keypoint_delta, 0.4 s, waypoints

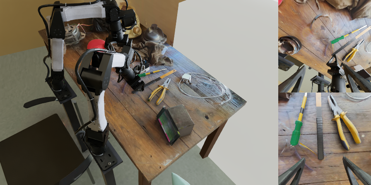R -11 824 791, 40 89 22, 55 -4 -83, 90. L -100 698 904, 8 100 2, 99 -8 -9, 91. Camera 891, 0 75 66, 100 0 0

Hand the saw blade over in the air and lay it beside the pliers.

R495475487498494512505500505 L500500500505500499496500500
